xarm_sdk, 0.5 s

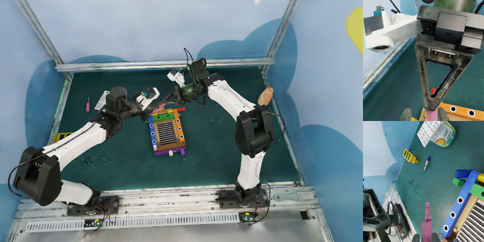R 360 -4 226, 1 86 -51, 45 -46 -77, 10. L 342 29 256, 55 -78 -29, -83 -47 -31, 24. Camera -196 -40 946, 54 -3 -84, -5 -100 0
right.set_servo_cartesian([360.0, -4.2, 225.7, -123.5, -23.1, 13.7])
right.set_gripper_position(92)
left.set_servo_cartesian([341.8, 28.8, 255.6, -132.5, -64.8, -105.1])
left.set_gripper_position(227)

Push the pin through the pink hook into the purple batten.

right.set_servo_cartesian([358.3, -2.9, 227.4, -123.0, -24.0, 14.4])
right.set_gripper_position(0)
left.set_servo_cartesian([375.1, 89.4, 277.2, -152.0, -62.4, -77.7])
left.set_gripper_position(218)
